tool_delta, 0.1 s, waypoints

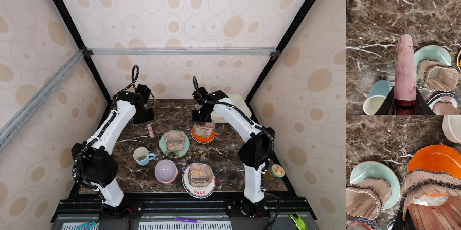R 146 627 454, -16 97 16, 99 16 4, 4. L -129 584 427, 11 96 26, 97 -16 18, 23. Camera 794, 1 77 64, 100 -1 0

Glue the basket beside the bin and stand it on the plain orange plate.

R512515522490503494496 L557458533505499507477
